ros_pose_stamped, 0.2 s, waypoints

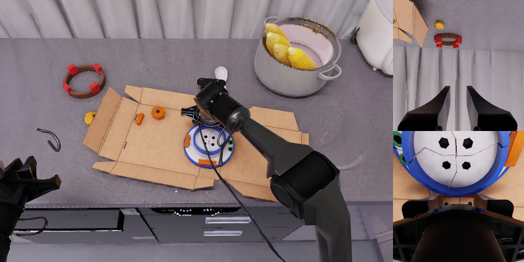R 441 -60 32, 35 -6 -94, 15 99 0, 49. L 231 339 202, 91 16 -39, -17 98 0, 20. Camera -8 -2 711, 52 -2 -85, -3 -100 0
right_pose: {position: {x: 0.4414, y: -0.0597, z: 0.0324}, orientation: {x: 0.075, y: 0.981, z: -0.016, w: 0.179}}
right_gripper: {position: 0.0488}
left_pose: {position: {x: 0.2314, y: 0.3391, z: 0.2025}, orientation: {x: -0.073, y: 0.832, z: 0.047, w: 0.549}}
left_gripper: {position: 0.0200}

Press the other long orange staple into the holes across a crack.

right_pose: {position: {x: 0.4279, y: -0.0661, z: 0.0062}, orientation: {x: 0.080, y: 0.985, z: -0.037, w: 0.151}}
right_gripper: {position: 0.0058}
left_pose: {position: {x: 0.2316, y: 0.3393, z: 0.2022}, orientation: {x: -0.073, y: 0.832, z: 0.048, w: 0.548}}
left_gripper: {position: 0.0192}
